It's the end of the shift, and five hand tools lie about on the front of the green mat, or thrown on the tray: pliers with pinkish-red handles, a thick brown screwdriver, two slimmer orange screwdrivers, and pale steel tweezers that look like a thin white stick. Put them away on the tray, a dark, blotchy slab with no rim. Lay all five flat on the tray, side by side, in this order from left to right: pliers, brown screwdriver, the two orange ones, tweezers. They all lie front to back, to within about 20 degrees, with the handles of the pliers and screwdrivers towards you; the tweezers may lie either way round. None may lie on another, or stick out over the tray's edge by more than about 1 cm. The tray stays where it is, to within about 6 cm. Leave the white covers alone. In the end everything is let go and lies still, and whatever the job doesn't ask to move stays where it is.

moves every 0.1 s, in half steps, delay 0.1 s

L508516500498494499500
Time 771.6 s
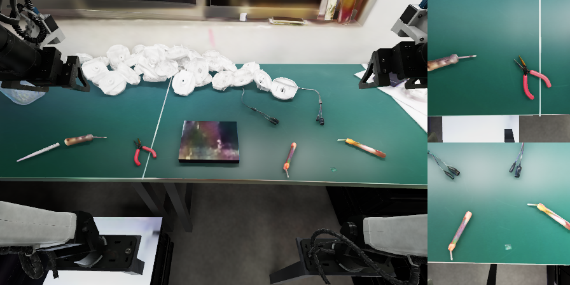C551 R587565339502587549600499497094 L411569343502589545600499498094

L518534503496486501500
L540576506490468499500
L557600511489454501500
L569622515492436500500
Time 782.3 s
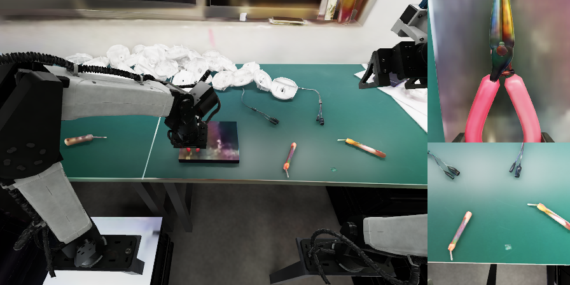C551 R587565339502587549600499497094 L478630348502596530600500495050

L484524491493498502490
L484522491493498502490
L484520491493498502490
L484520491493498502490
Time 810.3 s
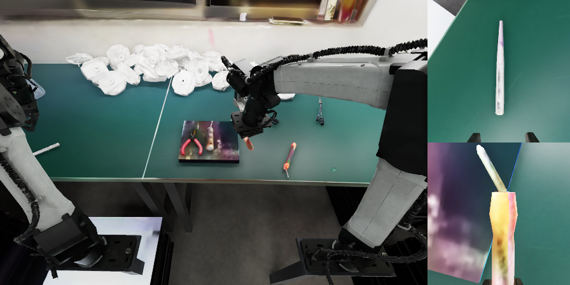C551 R512620352493598520598503520014 L349612354472594480443500582032

R420482530509546497490
R451484525510536495490
R487484523508526494490
R504484522509518492490
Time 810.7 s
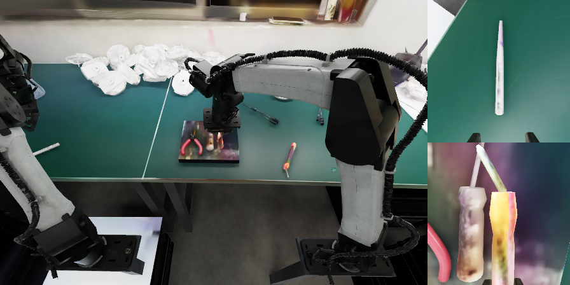C551 R499620353495598521600503506014 L349612354472594480443500582032

R510484522508512494490
R510484522510506495490
R507484523510504495490
R506484523512504495490
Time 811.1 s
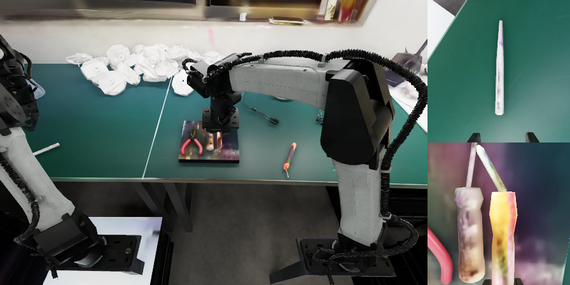C551 R500620353498598521600502501014 L349612354472594480443500582032

R504486520509502497490
R504492514507502498490
R503496509
R503498505
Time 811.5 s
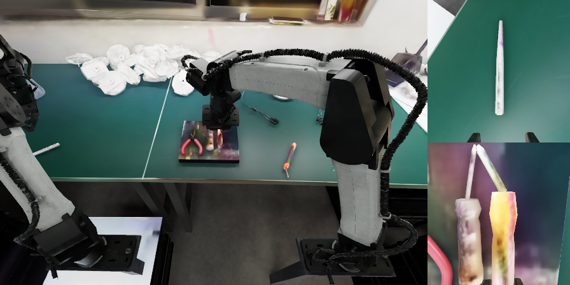C551 R500618355500597525600500499014 L349612354472594480443500582032

R501498504
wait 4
R497514501
R499528502
R502548507
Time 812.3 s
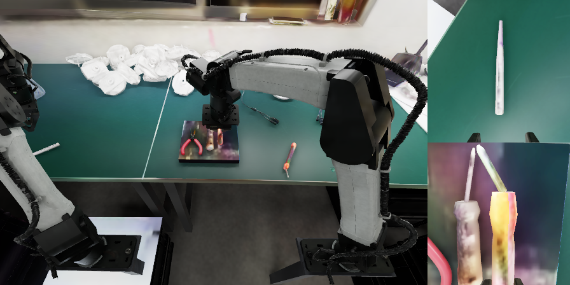C551 R500618355500597526600500499014 L349612354472594480443500582032

R503568509
R503568511
R502560515
R500542515
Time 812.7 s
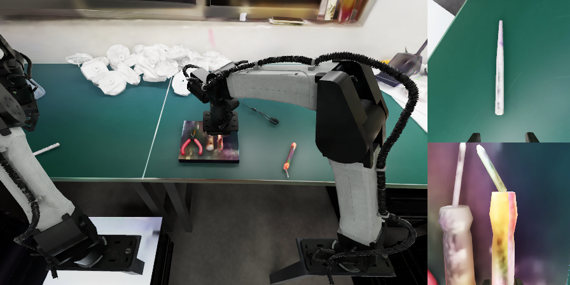C551 R501626356501597525600499499014 L349612354472594480443500582032

R498532514
R500528508
R503528505
R506526502
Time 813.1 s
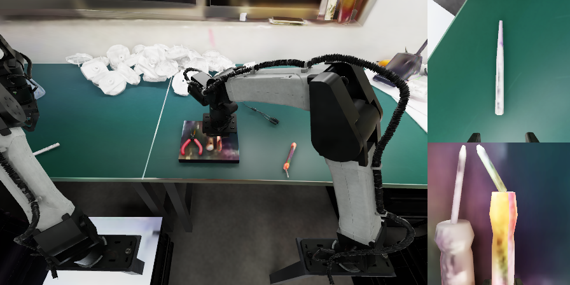C551 R500629358500597526600500499014 L349612354472594480443500582032

R506522502
R506518500
R506518500
R506516500
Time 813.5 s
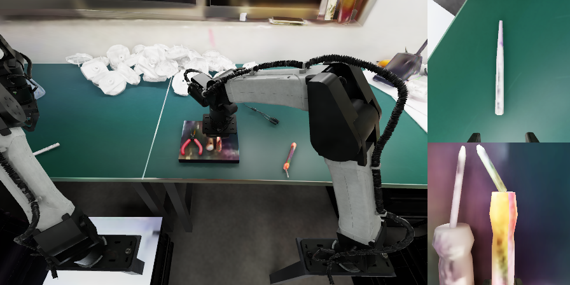C551 R499630358500597526600501499014 L349612354472594480443500582032

R507518498
R507514498
R503510499
hold
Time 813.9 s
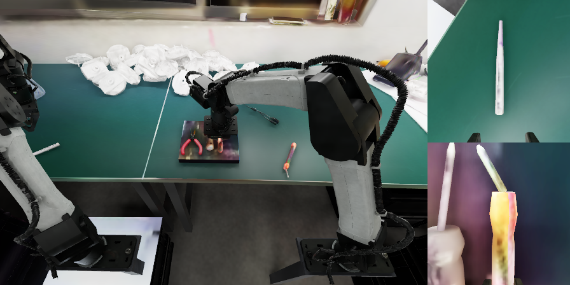C551 R501632358501597525600500499014 L349612354472594480443500582032

hold
hold
hold
hold
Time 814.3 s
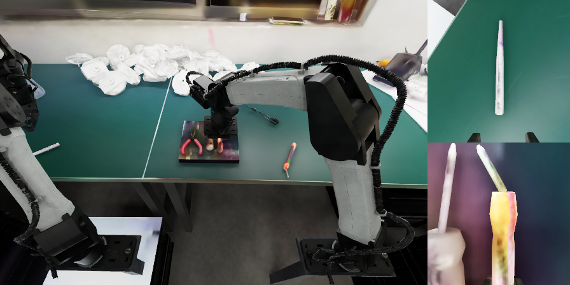C551 R500632358500597526600500500014 L349612354472594480443500582032

R499500497498498499514
R501500498498498499508
R501500498498498499506
hold
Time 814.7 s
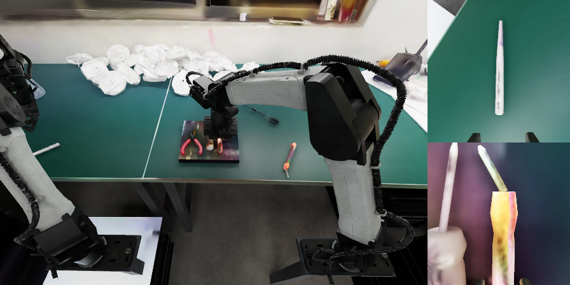C551 R500632358500597525600500500022 L349612354472594480443500582032

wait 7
R499484497
R500472494
R498428485
R499388477
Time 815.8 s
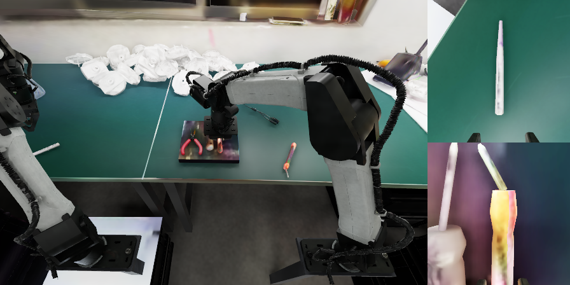C551 R501631358500597524600499501022 L349612354472594480443500582032

R522352463501506503500
R550330446501514503500
R598356432499526502505
R635390429497536503505
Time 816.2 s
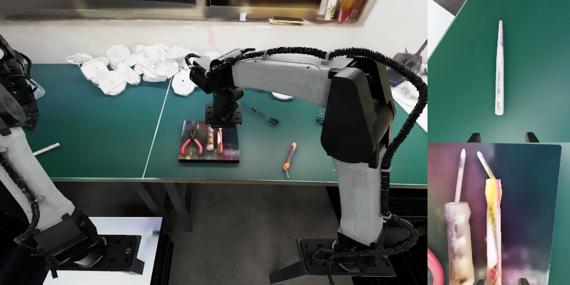C551 R503615355500597524600500499023 L349612354472594480443500582032

R664446429494544500507
R677484435490550499505
R668502439491548501506
R656504441494546505500
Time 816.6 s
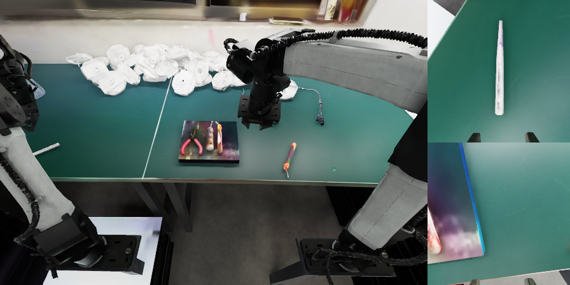C551 R529606346506598520597499478031 L349612354472594480443500582032

R633504449498540506505
R613506459502536507500
R576512471502524507500
R550516480505516506500
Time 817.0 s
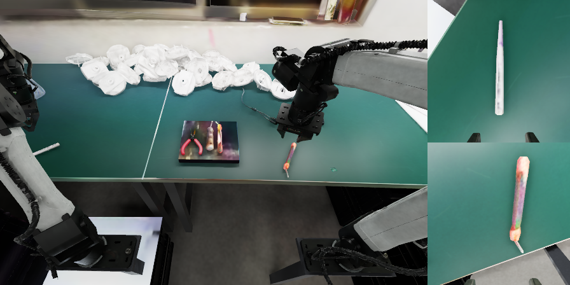C551 R554609337510599512589497455036 L349612354472594480443500582032

R521508492507508504500
R505498497509502505500
R497490501509500505500
R497490501509500505500
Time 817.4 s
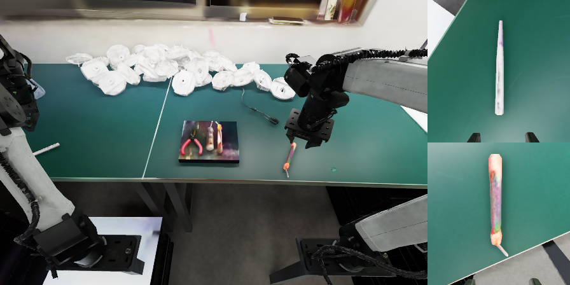C551 R557612336510599511588497452036 L349612354472594480443500582032

R500490500509500505500
R501490498508500502500
R501490498508500502500
R500494500
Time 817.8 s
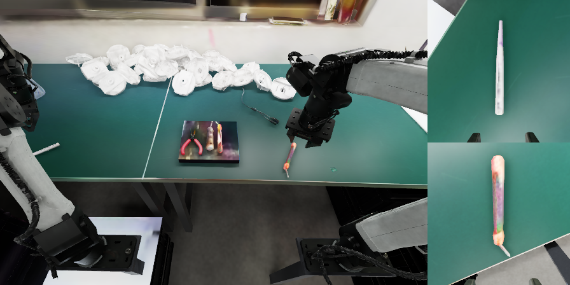C551 R556610336508599515588500452036 L349612354472594480443500582032

hold
hold
hold
R503516505
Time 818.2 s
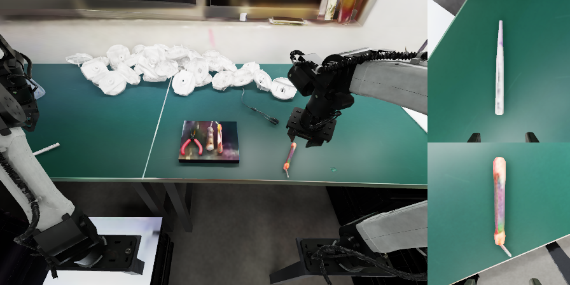C551 R557610336508599515588501452036 L349612354472594480443500582032

R505530512
R509564524
R512590537
R510612541
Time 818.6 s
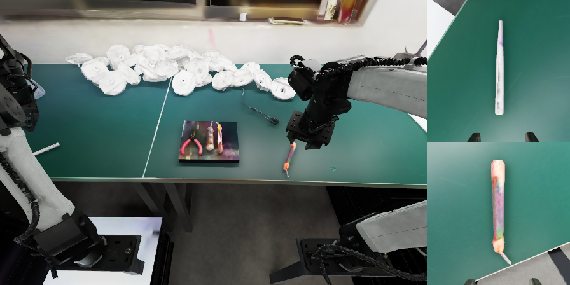C551 R558617337508599515587500451036 L349612354472594480443500582032

R506618542
R500592540
R497570537506498502500
R496544532506498502500
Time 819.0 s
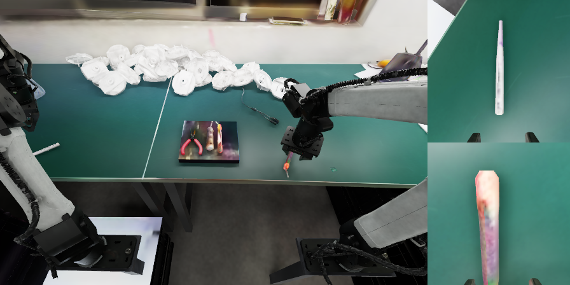C551 R560633340509599513587498451036 L349612354472594480443500582032

R497534522
R500524513
R500520506
R501516503
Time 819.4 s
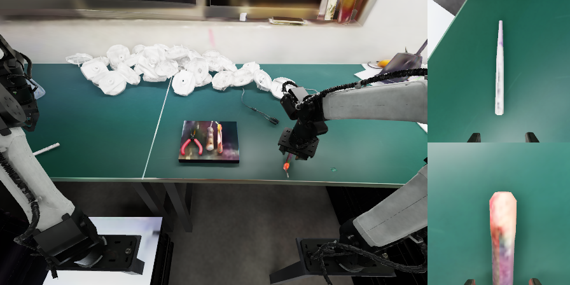C551 R559636343508598517588501452036 L349612354472594480443500582032

R502514501
R503514497
R503514497
R503512497
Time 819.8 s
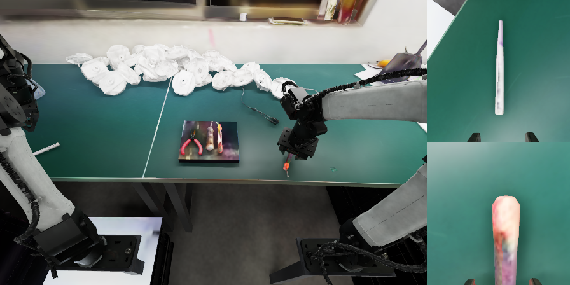C551 R559637343508598516588500452036 L349612354472594480443500582032

R501508498
hold
hold
hold
